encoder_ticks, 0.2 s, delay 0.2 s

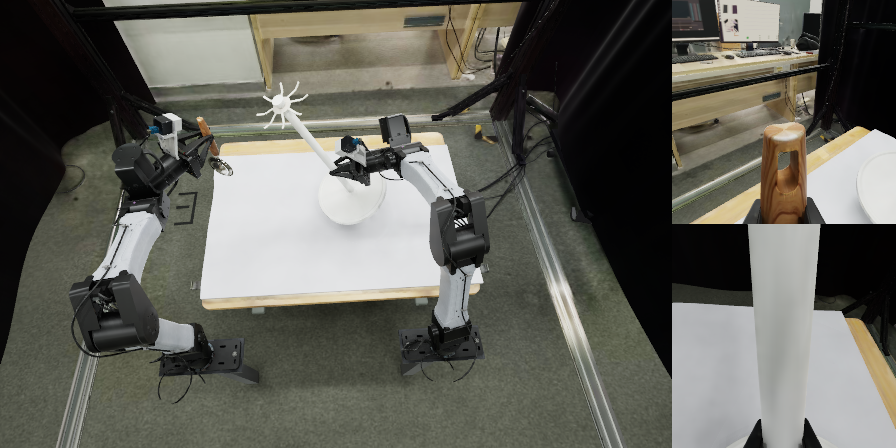R joints 13 113 90 -27 -62 -54, 425 -57 212, 9 93 -36, 99 -5 11, 19. L joints 7 84 61 20 44 1, 447 245 336, 80 -60 -5, -60 -80 2, 23. Camera -151 -49 997, 47 0 -88, -5 -100 -2
2195,3338,3075,1735,1338,1430,19,2128,3004,2737,2271,2550,2058,23

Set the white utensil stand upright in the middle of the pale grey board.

2189,3314,2872,2269,1238,1861,0,2128,3004,2737,2271,2550,2058,0
